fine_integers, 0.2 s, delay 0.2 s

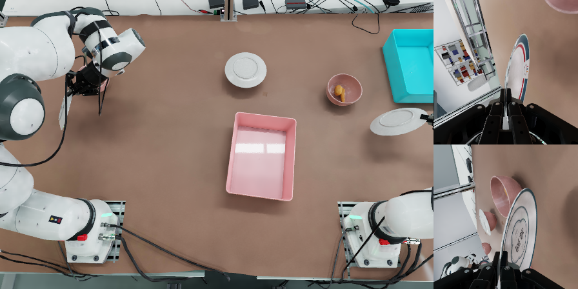R 335 -678 198, 43 79 -44, -48 -21 -85, 6. L 439 593 197, -34 83 -44, -15 -51 -85, 6. Camera -44 25 1046, 32 2 -95, 1 -100 -2
33486,-67753,19837,-18518,8160,-1036,552,43927,59257,19674,-20531,-575,4555,572

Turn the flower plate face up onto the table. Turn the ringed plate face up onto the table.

33612,-67751,19534,-18582,8114,-1035,0,44048,59256,19524,-20516,-599,4549,4
